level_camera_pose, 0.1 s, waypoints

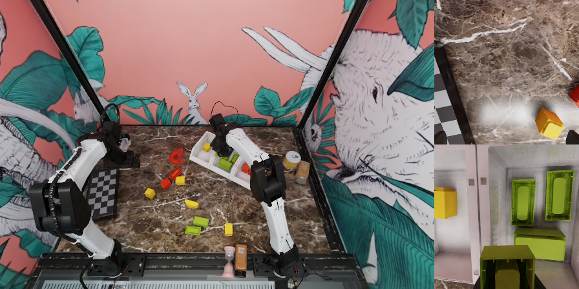R 28 771 584, -5 94 33, 84 22 -50, 31. L -384 735 476, -1 98 22, 100 0 3, 91. Camera 887, 1 77 63, 100 -1 0
R507693396495594533584522450031 L404684369499598522600500503091

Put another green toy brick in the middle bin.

R509689402490593536585527454000 L404684369498597523600501502091
